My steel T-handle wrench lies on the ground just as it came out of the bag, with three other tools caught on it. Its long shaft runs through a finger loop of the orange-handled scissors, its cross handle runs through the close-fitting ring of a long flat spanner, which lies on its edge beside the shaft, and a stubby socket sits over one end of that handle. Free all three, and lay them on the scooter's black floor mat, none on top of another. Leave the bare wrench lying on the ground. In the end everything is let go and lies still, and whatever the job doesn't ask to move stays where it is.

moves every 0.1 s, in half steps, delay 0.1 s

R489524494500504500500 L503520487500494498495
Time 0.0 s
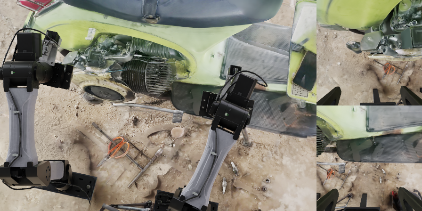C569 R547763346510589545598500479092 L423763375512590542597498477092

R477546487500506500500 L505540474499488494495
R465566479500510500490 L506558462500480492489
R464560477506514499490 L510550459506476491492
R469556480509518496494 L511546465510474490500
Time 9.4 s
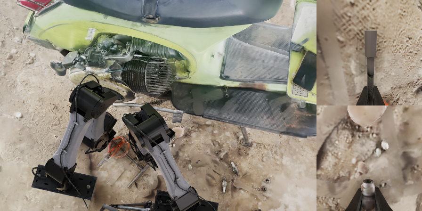C569 R500886341524594524575498434019 L446886358509594532564470571009

R500500500500500500483 L496504499498500502492
R500500500500500500483 L496504499498498502492
R505498505 L498504498
R510498510 L496504499
R516498519 L498504498
R521496524
R524496528
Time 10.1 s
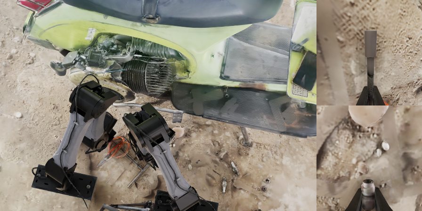C569 R501886341524594524576497435019 L447886358509594532564470571009

R522494526
R514494517
R512492518
R512492520
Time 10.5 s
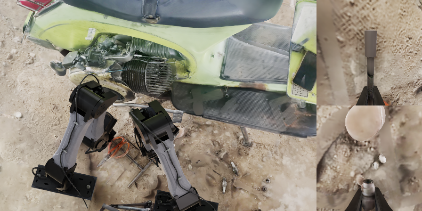C569 R504886344524594523574497433019 L447886358509594532564470571009

R511490522
R506490517
R501490514
R498492511
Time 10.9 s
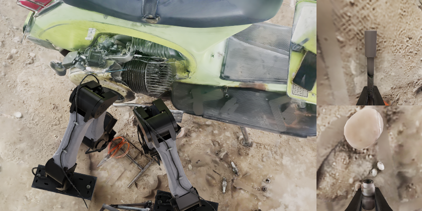C569 R506886345525594523575497433019 L447886358509594532564470571009

R498492511
R498490511
R498492511
R496492511
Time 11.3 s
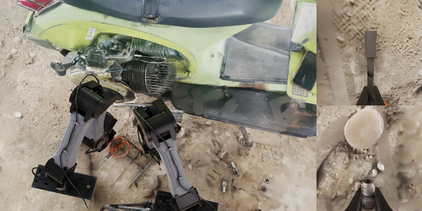C569 R506886346525594523575496434019 L447886358509594532564470571009

R496492511
R496492509
R497494507
R498496502
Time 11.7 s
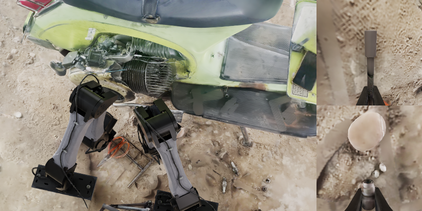C569 R506885347524594524575498434019 L447886358509594532564470571009

hold
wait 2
R511480483502500500490
R518460470504502499490
R534426450508502498490
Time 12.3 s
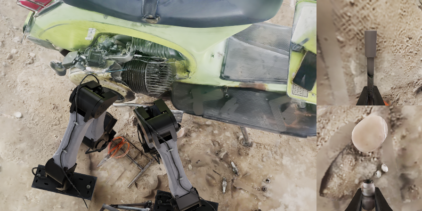C569 R506883347523594526575499434019 L447886358509594532564470571009

R548408437507502496490
R559398440507502494490
R564394447505502493490
R568394457502502491490
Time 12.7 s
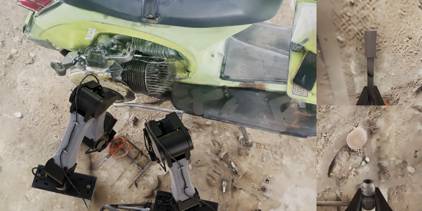C569 R511867340521592532574506433019 L447886358509594532564470571009

R575398449496500489490
R579406448487498488490
R581412446481496488490
R577420451476496491490
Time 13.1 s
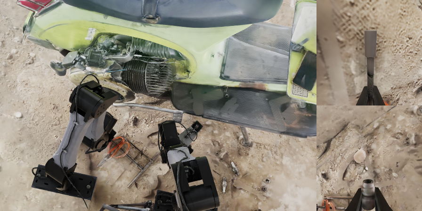C569 R522845341524588541570514430019 L447886358509594532564470571009

R569416471474492495490
R565412496479490498490
R564412511480490502490
R565420525482488504490
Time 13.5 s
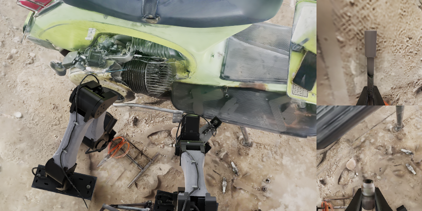C569 R534831339528589536568508427019 L447886358509594532564470571009

R566424539485488505490
R557448545485488505490
R549466549485490507490
R543476550487490507490
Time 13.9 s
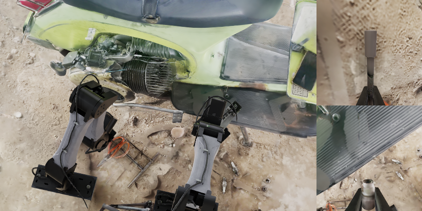C569 R549815346528591532567505426019 L447886358509594532564470571009

R545482558490492508490
R549484565493494506490
R549490567493496506490
R550500571493498506490
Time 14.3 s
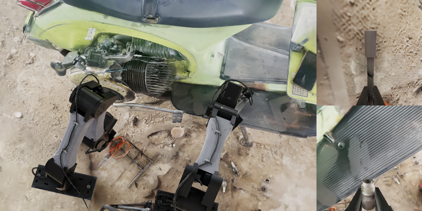C569 R557810353526592528568503427019 L447886358509594532564470571009

R545508568495498507490
R540514563495498507490
R532516553495498507490
R518514537497498505490
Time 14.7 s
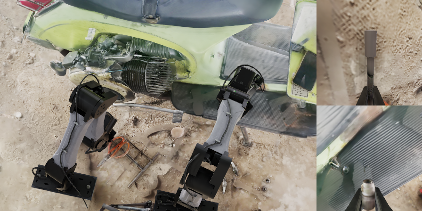C569 R565809364525593526567503426019 L447886358509594532564470571009

R510526527
R506536517
R506542519
R507544521
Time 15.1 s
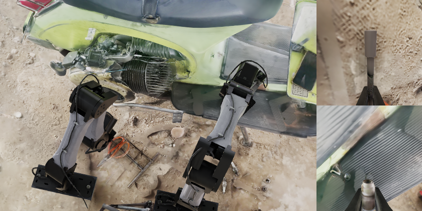C569 R567810366525594525567502426019 L447886358509594532564470571009

R507542523
R509544525
R507540521
R506544517
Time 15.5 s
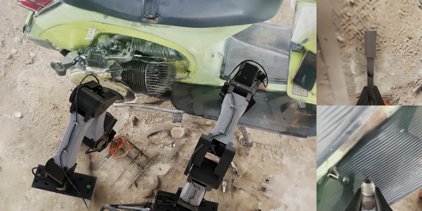C569 R568812367524594525567502426019 L447886358509594532564470571009

R503546516
R503544514
R501540514
R501536514
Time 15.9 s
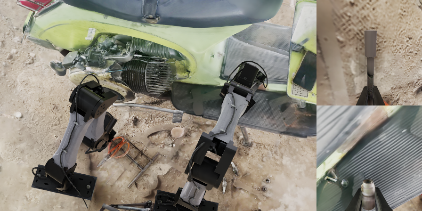C569 R568813368524594525567502426019 L447886358509594532564470571009

R501534514
R501534512
R501534512
R500528510
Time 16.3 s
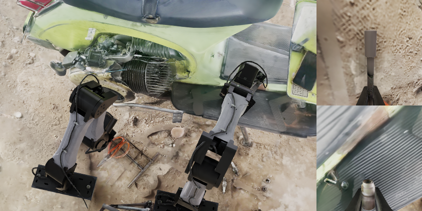C569 R568814368525594525567502426019 L447886358509594532564470571009

R502516508
R502502508
R501498504
hold
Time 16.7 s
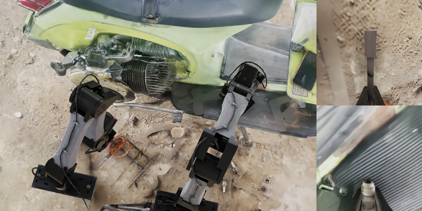C569 R568818370523594525568503427019 L447886358509594532564470571009

hold
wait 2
R500500498498500500514
R500500498498500500512
R500500498498500500510
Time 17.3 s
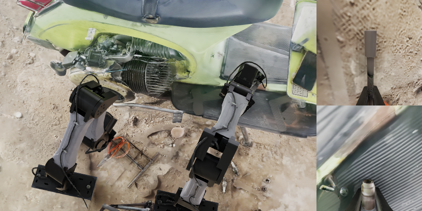C569 R568818370523594526568503427019 L447886358509594532564470571009

hold
hold
hold
R497482497
R497464495
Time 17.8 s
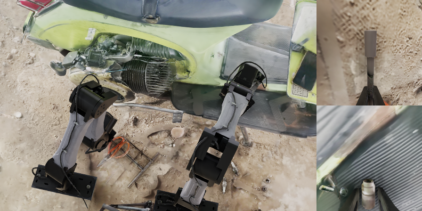C569 R568818370523594525568503427030 L447886358509594532564470571009

R482458471498492500500
R467454450502486502500
R466458446502486500500
R457474433502480502500
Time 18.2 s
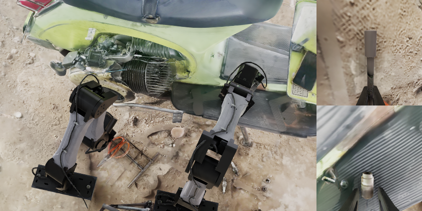C569 R567816368522594525570502428030 L447886358509594532564470571009

R454496430500476502500
R448514417499472504500
R461504441502478502500
R463500451508476500500
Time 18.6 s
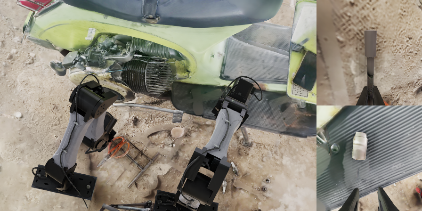C569 R560816354517596524577502437030 L447886358509594532564470571009

R461504451508472500500
R452514437507468503500
R464506457508474500500
R463508461510470500500
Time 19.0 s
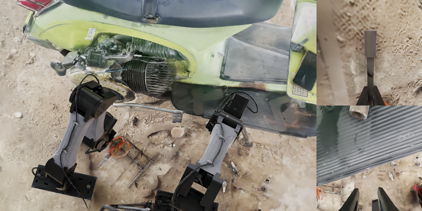C569 R554819344512596525584503446030 L447886358509594532564470571009

R458514456509466502500
R454520446509462502500
R450526447509458502500
R448532450507452505500
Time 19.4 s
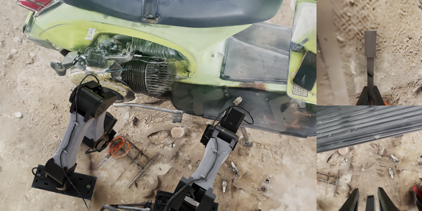C569 R548823335507596527591505460030 L447886358509594532564470571009

R455528461507458505500
R454532465507454505500
R448536466509450504500
R458528476509460502500
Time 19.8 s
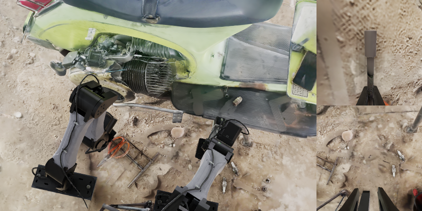C569 R542829327498596527597508479030 L447886358509594532564470571009

R458532484511458502505
R455538491513452503505
R443554492513446503500
R438560497513442505500
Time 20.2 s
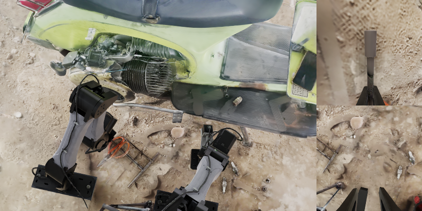C569 R535836322490596525599510499034 L447886358509594532564470571009

R435560512515442503500
R438562524517444503500
R453542528519458502500
R455540536523464501500
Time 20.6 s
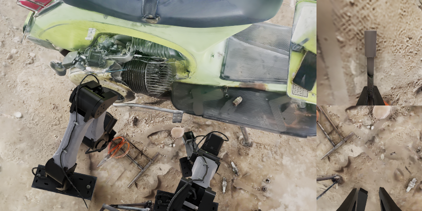C569 R526848320480596520595514527034 L447886358509594532564470571009

R450540545525464501500
R443544539521464504500
R439544542523468503500
R438542552527472502500
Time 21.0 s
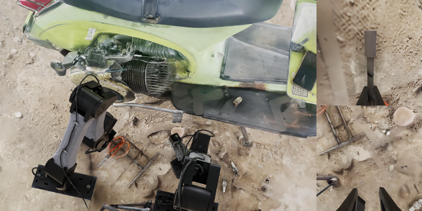C569 R519855322476595519589513545034 L447886358509594532564470571009

R430542556529474504500
R450526552526486505500
R451522556528492504500
R443522557528490504500
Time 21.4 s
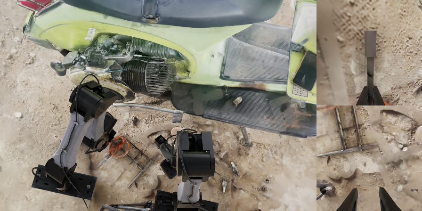C569 R509864326472594520578510562034 L447886358509594532564470571009

R431532550524486505500
R445522551523492503500
R455512565527498502500
R458506564527502502500
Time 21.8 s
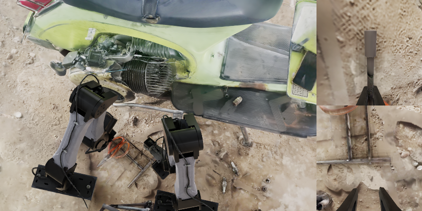C569 R500871327469593521570508571034 L447886358509594532564470571009

R460506553523502503500
R466506542517502503500
R473502538515504503500
R477502536515504501500
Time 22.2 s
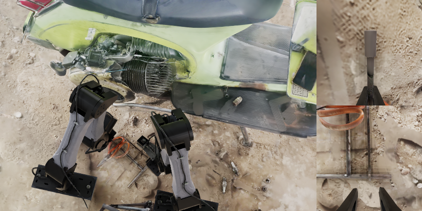C569 R494873332467591526567503574034 L447886358509594532564470571009

R480502529513504501500
R480502523511502502500
R483500524511504502500
R481500525511504502500
